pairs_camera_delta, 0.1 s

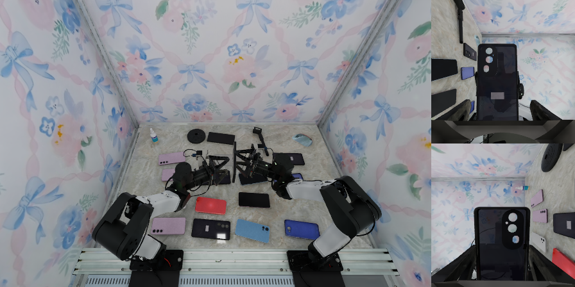R 88 64 813, -91 -32 26, 0 63 77, 76. L 41 91 781, 90 -35 27, 0 -62 -79, 92. Camera 885, 0 -63 -78

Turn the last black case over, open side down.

R: rotation rx=+0.1 ry=+0.0 rz=+0.1 grip=-41 | L: position x=+12 y=+2 z=+6 rotation rx=-0.9 ry=-0.6 rz=+0.2 grip=+1
